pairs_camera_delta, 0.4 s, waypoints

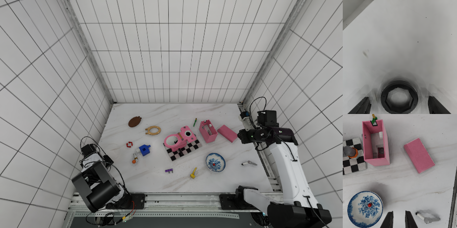R 365 112 731, -11 15 98, 98 -15 13, 17. L -414 331 852, -20 49 85, 65 -59 49, 70. Camera 882, 0 -64 -76

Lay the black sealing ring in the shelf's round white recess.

R: grip=-1 | L: position x=-2 y=-2 z=+1 rotation rx=+0.4 ry=-0.2 rz=+0.7 grip=+1
